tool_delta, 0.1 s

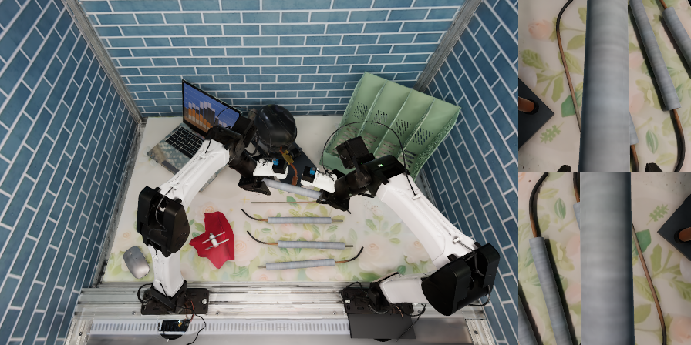R 172 737 350, -44 89 13, 29 1 96, 18. L 18 743 396, 61 77 -19, -27 -1 -96, 42. Camera 935, -1 86 51, 100 2 0

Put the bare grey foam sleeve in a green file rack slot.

R473513484491501516482 L488507484497499502499
